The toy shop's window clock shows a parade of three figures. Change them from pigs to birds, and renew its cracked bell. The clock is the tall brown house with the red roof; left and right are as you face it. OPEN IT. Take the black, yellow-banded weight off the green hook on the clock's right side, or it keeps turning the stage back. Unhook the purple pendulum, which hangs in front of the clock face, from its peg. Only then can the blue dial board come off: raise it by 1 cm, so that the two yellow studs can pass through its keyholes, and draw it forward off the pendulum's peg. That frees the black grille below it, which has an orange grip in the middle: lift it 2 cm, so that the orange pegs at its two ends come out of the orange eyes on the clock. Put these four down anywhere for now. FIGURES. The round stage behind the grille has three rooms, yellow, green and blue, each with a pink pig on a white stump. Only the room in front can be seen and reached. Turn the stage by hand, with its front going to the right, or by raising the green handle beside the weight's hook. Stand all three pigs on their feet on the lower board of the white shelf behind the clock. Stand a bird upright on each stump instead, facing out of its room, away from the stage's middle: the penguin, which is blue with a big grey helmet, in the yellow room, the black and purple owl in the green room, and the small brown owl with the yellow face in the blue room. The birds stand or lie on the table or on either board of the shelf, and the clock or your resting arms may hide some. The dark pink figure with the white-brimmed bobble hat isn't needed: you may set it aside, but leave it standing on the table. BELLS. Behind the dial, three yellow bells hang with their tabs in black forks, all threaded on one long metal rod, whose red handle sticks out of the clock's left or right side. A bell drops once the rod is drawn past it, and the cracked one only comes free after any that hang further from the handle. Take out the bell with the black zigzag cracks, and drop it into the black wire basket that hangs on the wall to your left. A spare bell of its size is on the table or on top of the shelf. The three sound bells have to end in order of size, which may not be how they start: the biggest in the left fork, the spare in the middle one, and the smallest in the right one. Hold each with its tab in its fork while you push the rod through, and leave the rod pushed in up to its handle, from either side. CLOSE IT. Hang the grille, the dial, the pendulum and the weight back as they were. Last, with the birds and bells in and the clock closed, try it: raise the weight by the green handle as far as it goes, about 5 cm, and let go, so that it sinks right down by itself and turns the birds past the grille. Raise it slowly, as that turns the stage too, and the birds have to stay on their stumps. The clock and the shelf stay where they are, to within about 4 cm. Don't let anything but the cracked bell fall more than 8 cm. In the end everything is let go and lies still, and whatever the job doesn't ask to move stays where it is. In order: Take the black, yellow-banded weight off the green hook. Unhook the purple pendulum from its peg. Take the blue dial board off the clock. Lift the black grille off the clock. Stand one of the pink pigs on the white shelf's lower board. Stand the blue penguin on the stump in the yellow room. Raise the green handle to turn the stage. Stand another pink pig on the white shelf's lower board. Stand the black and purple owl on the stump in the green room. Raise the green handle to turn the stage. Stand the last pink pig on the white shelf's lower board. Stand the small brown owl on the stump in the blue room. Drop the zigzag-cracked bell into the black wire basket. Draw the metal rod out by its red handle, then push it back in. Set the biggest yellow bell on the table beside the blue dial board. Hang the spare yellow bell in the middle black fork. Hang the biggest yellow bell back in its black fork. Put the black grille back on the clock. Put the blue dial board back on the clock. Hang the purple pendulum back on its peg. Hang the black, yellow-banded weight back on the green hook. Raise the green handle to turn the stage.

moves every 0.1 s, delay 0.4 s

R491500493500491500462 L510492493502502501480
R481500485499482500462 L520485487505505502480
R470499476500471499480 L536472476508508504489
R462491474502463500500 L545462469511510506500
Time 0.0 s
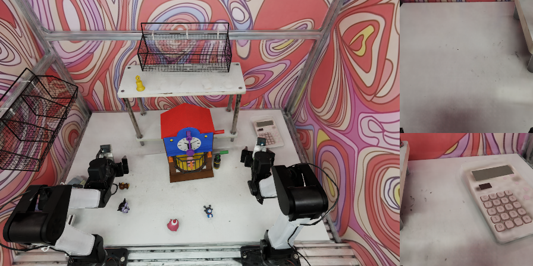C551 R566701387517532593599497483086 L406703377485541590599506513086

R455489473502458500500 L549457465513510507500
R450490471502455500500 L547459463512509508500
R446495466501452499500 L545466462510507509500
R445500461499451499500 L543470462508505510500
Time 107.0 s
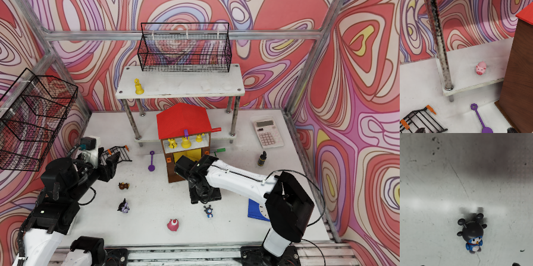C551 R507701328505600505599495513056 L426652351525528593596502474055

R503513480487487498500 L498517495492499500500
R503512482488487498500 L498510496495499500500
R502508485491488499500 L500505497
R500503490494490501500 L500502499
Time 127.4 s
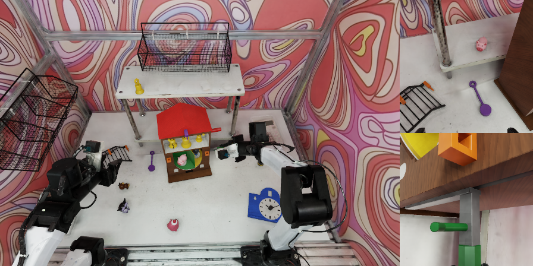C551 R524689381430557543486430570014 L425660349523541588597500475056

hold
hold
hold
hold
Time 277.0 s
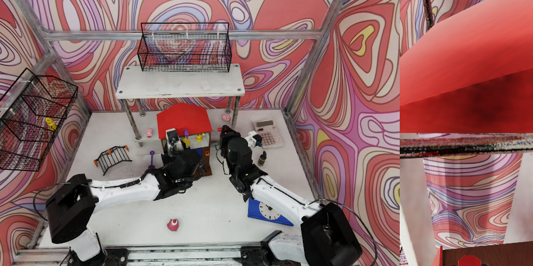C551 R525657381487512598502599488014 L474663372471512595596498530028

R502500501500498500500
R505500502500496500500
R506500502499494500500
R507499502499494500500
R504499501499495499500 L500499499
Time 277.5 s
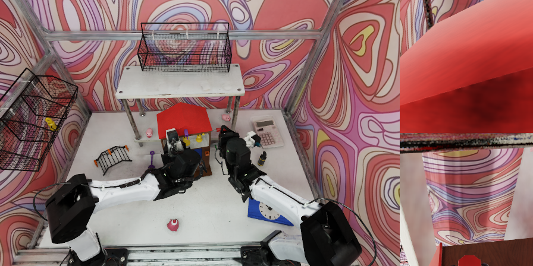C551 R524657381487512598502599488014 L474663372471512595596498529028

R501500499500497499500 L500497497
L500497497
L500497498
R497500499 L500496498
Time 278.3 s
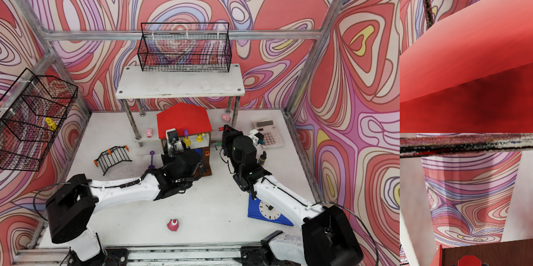C551 R526657382481513597502599487014 L474663372471512595596499529028

R490499498 L500495498
R490500499 L500495499
R487500499 L499495499
R487500499 L499495499
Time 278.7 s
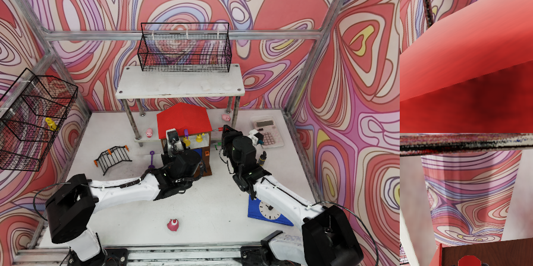C551 R526657381482513597503599487014 L474663372471512595596499529028

R484500499 L499495499
R481500498499497501500 L499495500
R481500498499496501500 L499495500
R481500498499495501500 L499496500
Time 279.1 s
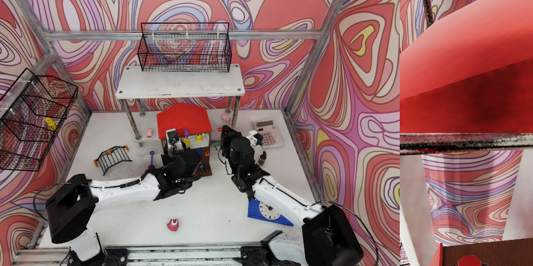C551 R525657381484513598503599487014 L474663372471512595596499529028

R481500498499494501500 L499496500
R481500498499494501500 L499497500
R481500498499494501500 L499498500
R481500498499493501500 L499498500
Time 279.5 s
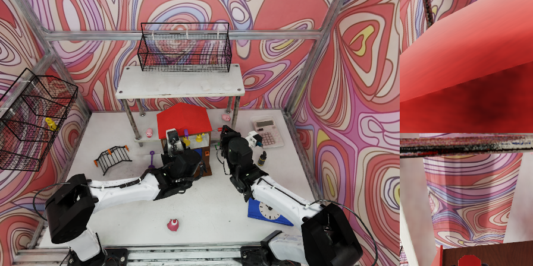C551 R525657381487512598503599488014 L474663372471512595596499529028

R481500498499493501500
R481500498499493501500
R481500498499493501500
R484500499499494500500
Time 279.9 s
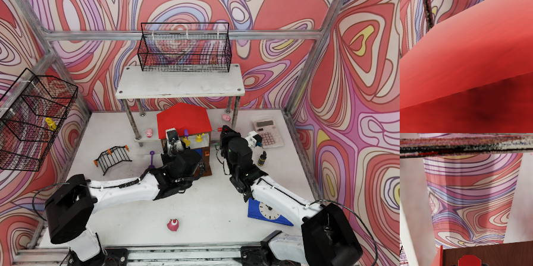C551 R525657381487512598503599488014 L474663372471512595596499529028

R491500500499497500500
R497499501
R502499502
R505499502
R506500502
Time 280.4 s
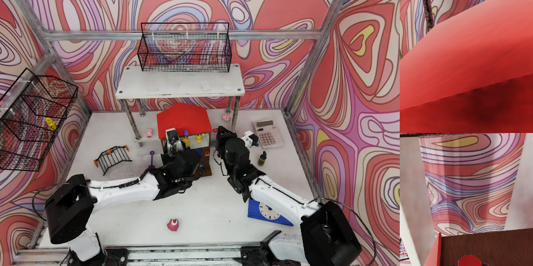C551 R520657380481513597502599487014 L474663372471512595596499529028

R505500502
R505500502
R505499502
R505499502
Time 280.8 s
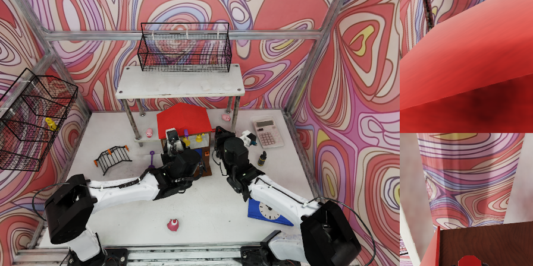C551 R519657380479514597503599486014 L474662372471512595596498529028

R503499501
R503499501
R502499501
R502500501
R502499501
R502499501
R502499501
R499499500 L500501499
R496500499 L499502499
R496500499 L499502499
R495500499 L499502500
R492500498 L499502500
R492500498 L499502499
R492500498 L499502499
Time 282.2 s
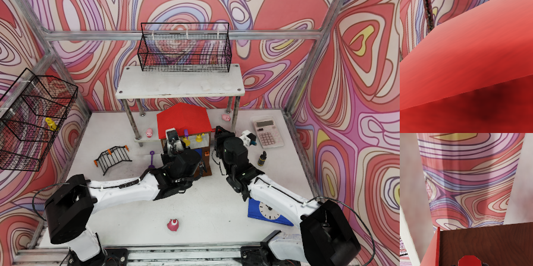C551 R519657380480514597503599486014 L474662372471512595596498530028

R492500498500497501500 L499502499
R492500498500497501500 L499502500
R493500498500497501500 L499502500
R494500499501497501500 L499502499
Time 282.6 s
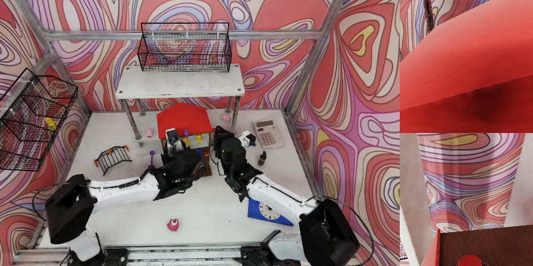C551 R519657380483514598503599487014 L474662372471512595596498530028

R496499499 L500503499
R496499499 L499502499
R496499499 L499503500
R497500499 L499502500
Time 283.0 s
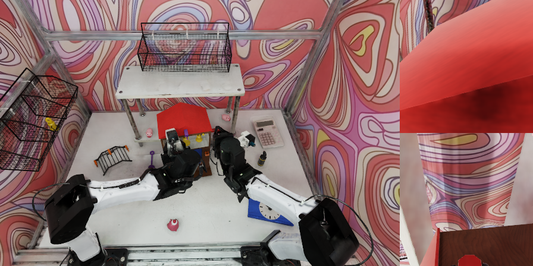C551 R518657380483514598503599487014 L474662372471512595596497529028

R497499499 L499502500
R497499499 L500502499
R498500499 L500502500
hold
hold
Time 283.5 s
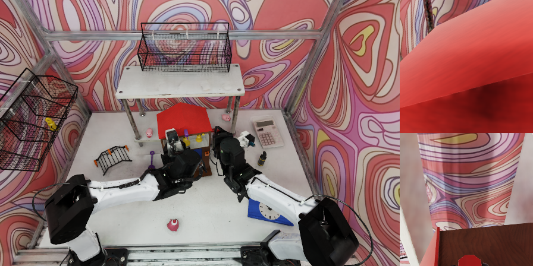C551 R518657380483514598503599487014 L474662372471511595596497529028

hold
hold
hold
hold
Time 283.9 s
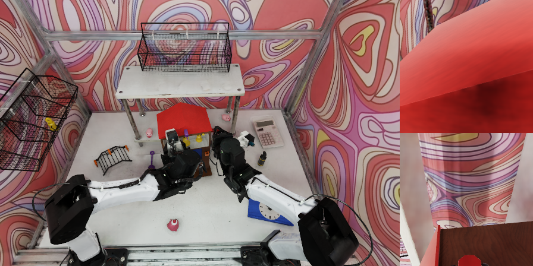C551 R517657380482513597503599487014 L474662372471511595596497529028

hold
hold
R501500500499500500540 L500501500499500501514
R501500500499500500540 L500501500499500501507
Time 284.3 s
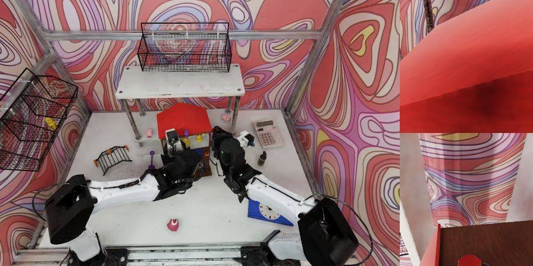C551 R517657380481513597503599488014 L474662372471511595596497529028

R503500500499501500529
R504499501500503500508 L503502501
R507499502500504499500 L504502502
R507499502500504500500 L504502502
R507499502500504500500 L504502501
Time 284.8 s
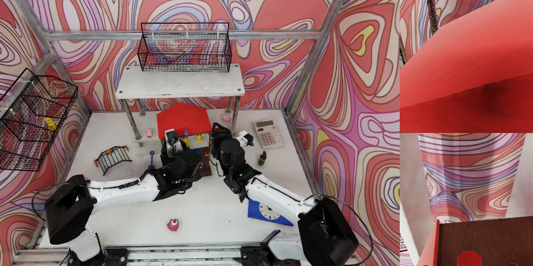C551 R516657380478513597503599487054 L473662371469511594595499531036

R506499501500504500500 L504502501
R505500501 L504502501
R504500501 L504501501
R504500488 L506500491
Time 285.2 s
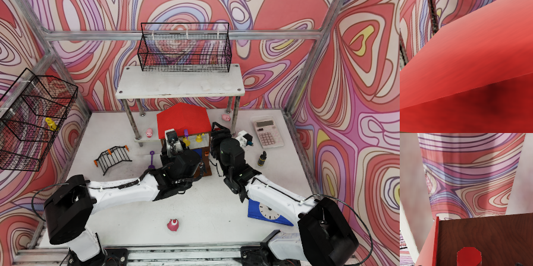C551 R515657379478513597503599487060 L473662371469511594595499531034

R505500476 L508498481
R511504464497497498500 L508496474
R516511460494495495500 L508493468500499499500
R523523464487491488500 L499493471498498497500
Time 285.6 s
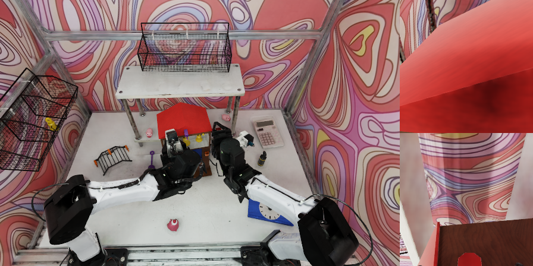C551 R517657380481513597503599487060 L474663371470512595595499530034

R525536468481486482500 L491497474496497497500
R528547470475482477500 L479506476490497494500
R527555467472478474500 L471514475485498492500
R524557462469474473500 L461523471475501486500
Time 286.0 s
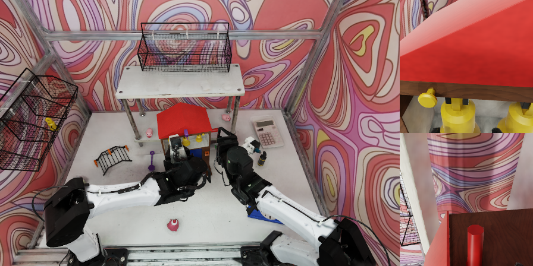C551 R521654369479512597503599488060 L478663365474514595596498527034

R522552459469471473500 L455530467468502481500
R521546457470470475500 L449537468463503479518
R521545454470469476500 L444545473461502481518
R521545454471469478500 L445549484461502485510
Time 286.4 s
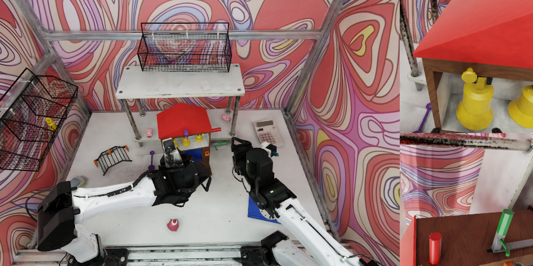C551 R535662362476535591522593471060 L474663358475526593596492528034

R521543454471469479500 L449548493461503487500
R523541453472470480500 L450543508465504490500
R525538453472470480500 L452540519467506493500
R530536452472470479500 L453537527470508495500
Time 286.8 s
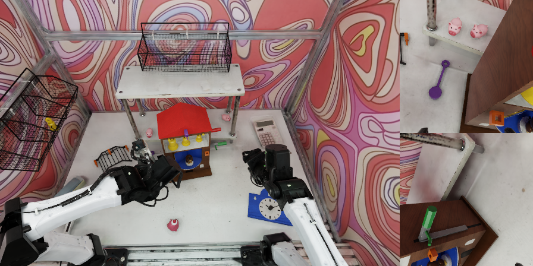C551 R547673353473564572550573453060 L457669351485558580592477533052

R534536451471469478500 L455534535472509496500
R539537451470470476500 L456528540474509495500
R542537451469470476500 L454525541475508495500
R531537462476477482500 L453524540476507495500
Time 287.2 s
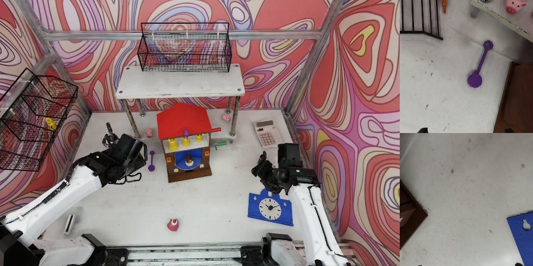C551 R558686342477587544574545450060 L435679357489582556584478549052

R520539471483483488500 L452525536475506495500
R508529479489489494500 L456524529476505495500
R504516488494494497500 L460523522477505495500
R502506495497497499500 L467521513479505496500
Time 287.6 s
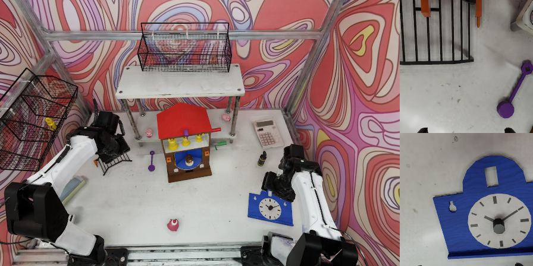C551 R570696331492599514592513463060 L416686373493594533582487556052

R500505494497498501500 L473520507480504496500
R498506493496499502500 L486517497484504497500
R497505492496499502500 L496514490487504498500
R497505493496499502500 L503511485489504498500
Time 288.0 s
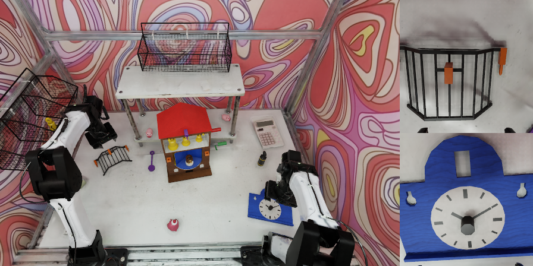C551 R574703326500600505596502472060 L399691389496598517581493559052

R497504494497499502500 L503509490492503498500
R497502495 L503510493494503499500
R497501496 L502513494494503499500
R498500497 L502512495495502499500
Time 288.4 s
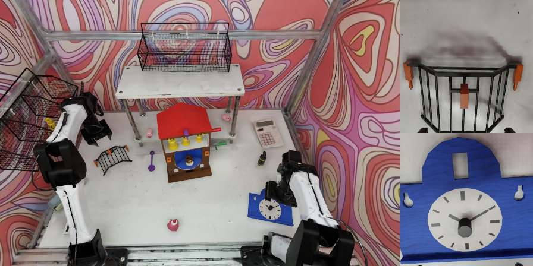C551 R575704326500600504596501473060 L393694391498600507581498559052

L502509496496502499500
L501504498
hold
hold
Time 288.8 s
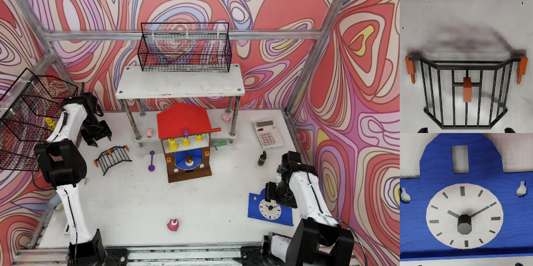C551 R574704325500600502596501474060 L393694390499600503582499557052

hold
hold
L501510501
L503520502
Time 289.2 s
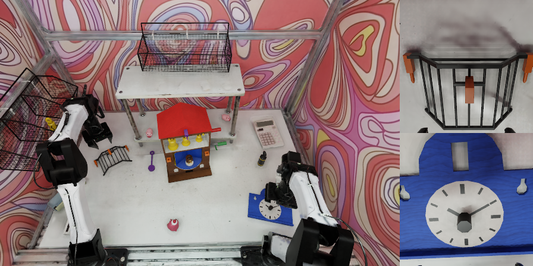C551 R574704325499600501596501474060 L393696389499600500583500556052

L503528502
L502528505
L501524508504499501500
L501521508505499501500
L501520508504499501500
L501519508504499501500
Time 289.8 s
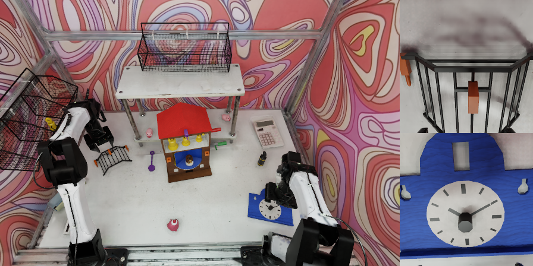C551 R574704325499600501596501474060 L394702387500600497583502556052

L501512508504499501500
L501509506503499501500
L501505504
L502504503
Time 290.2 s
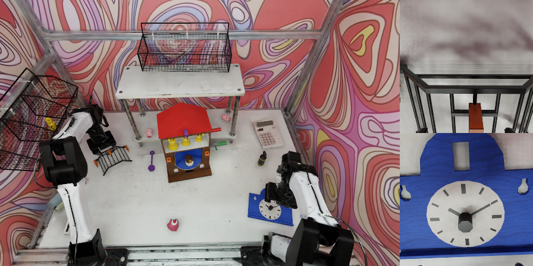C551 R574704325499600501596501474060 L394709388500600498583501556052

L502504502
L502503502
L502502501
hold
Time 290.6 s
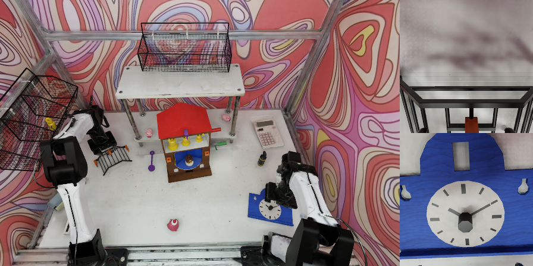C551 R574704325499600501596501474060 L393711389499600500583500556052

hold
hold
hold
hold
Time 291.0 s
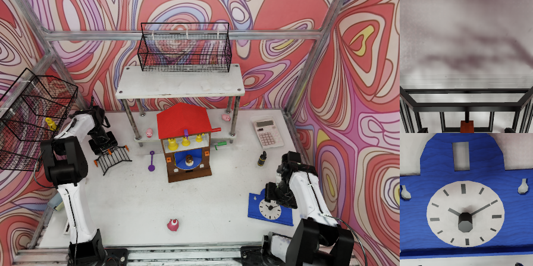C551 R574704325499600501596501474060 L394712389499600501583500556052

hold
hold
hold
hold
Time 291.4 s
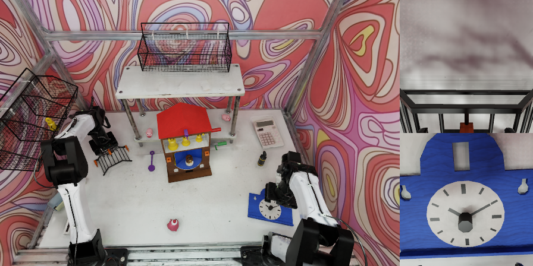C551 R574704325499600501596501474060 L394712389499600501582500557052

L500499500500500500460
L500498500500500500460
L500499500500500500466
L499499500500500500466
L499499500500500500466
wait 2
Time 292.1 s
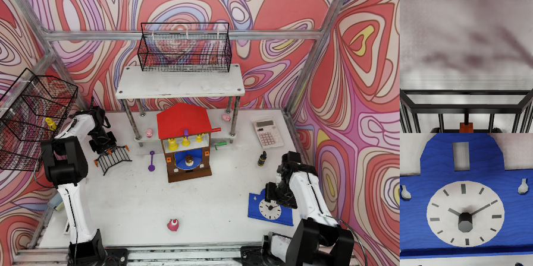C551 R574704325499600501596501474060 L394712389500600501582500557035

hold
hold
L499499500500500500518
L499499500500500500518
L500499500500500500516
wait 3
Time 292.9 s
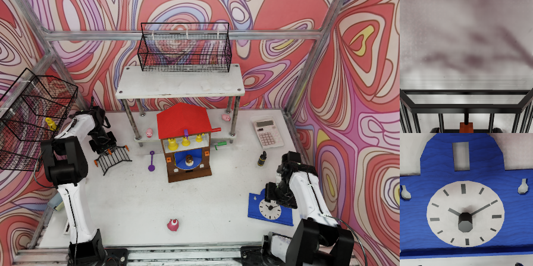C551 R574704325499600501596501474060 L394712389500600501582500557044

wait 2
L500491501
L500482501
L500475500
L500473498
L500473496
L500471495
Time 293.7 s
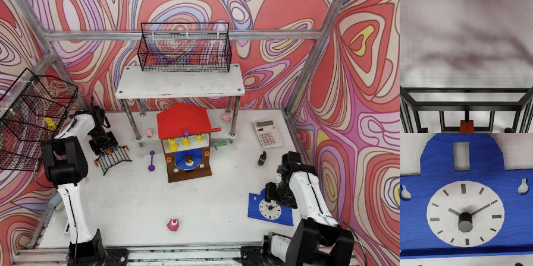C551 R574704325499600501596501474060 L394711389500600501582500557052

L501479495
L501488495
L501495494
L500495497
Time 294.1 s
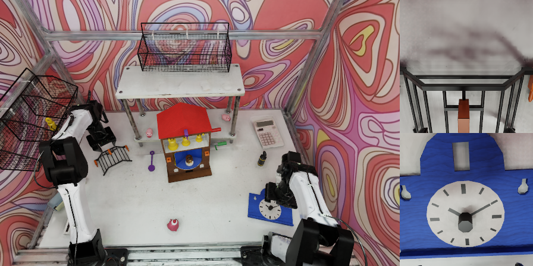C551 R574704325499600501596501474060 L394704390499600502582499557052

L500495499
L500495500
L500495501
L500496501
